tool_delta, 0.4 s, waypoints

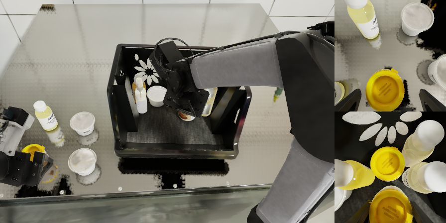R 88 493 448, 22 82 52, 92 0 -39, 52. L -288 502 266, 16 79 59, 97 -3 -22, 86. Camera 556, 4 76 64, 100 -5 0

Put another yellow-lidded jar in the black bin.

R493500506501499499459 L505493510503504502501
